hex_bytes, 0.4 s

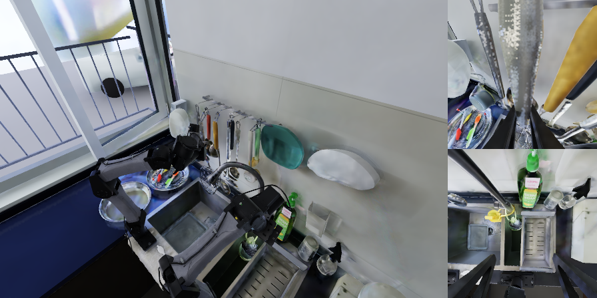R 128 669 382, 28 89 36, 76 2 -65, 92. L -93 536 697, 39 20 90, 92 -3 -39, 20. Camera 984, 0 63 77, 100 1 0

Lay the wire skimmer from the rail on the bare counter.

80080080080080080000085A7A581580D85E8A0FFF
